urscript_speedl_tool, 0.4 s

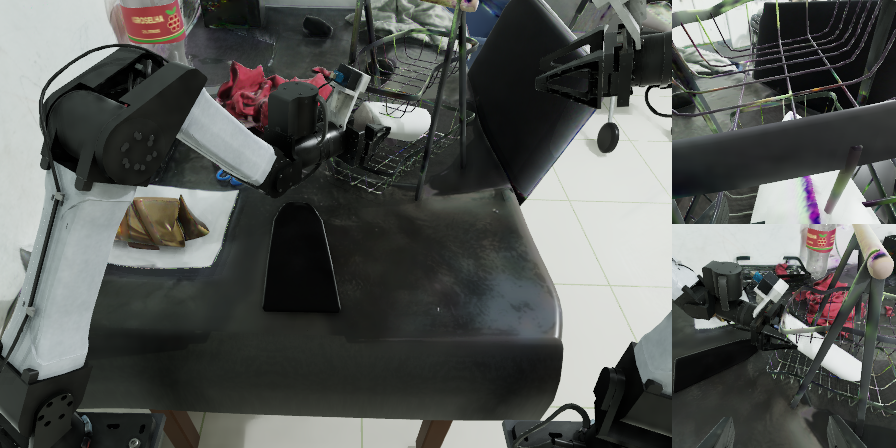R 275 270 553, -87 33 37, 39 0 92, 55. L 62 428 681, 70 14 70, 70 5 -71, 67. Camera 560, 0 70 71, 100 -1 0

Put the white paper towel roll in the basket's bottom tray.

speedl(in_tool([0.000, 0.000, 0.000, 0.00, 0.00, 0.00]), a=5) # right
rq_move(105) # right
speedl(in_tool([-0.003, 0.003, -0.001, 0.01, 0.00, 0.00]), a=5) # left
rq_move(79) # left
